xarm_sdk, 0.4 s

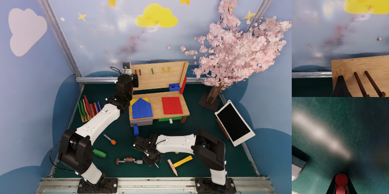R 128 20 14, 0 -1 -100, 66 -75 0, 15. L 484 147 370, 100 -3 -5, -3 -100 1, 0. Camera -124 68 897, 63 -1 -77, -1 -100 1
right.set_servo_cartesian([128.4, 20.2, 13.6, 179.7, 0.2, 41.0])
right.set_gripper_position(137)
left.set_servo_cartesian([484.2, 147.2, 370.2, 173.1, -86.9, 5.4])
left.set_gripper_position(0)

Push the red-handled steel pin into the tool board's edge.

right.set_servo_cartesian([127.4, 17.3, 38.6, 180.4, 0.0, 40.4])
right.set_gripper_position(0)
left.set_servo_cartesian([484.2, 147.2, 370.5, 172.3, -87.0, 6.3])
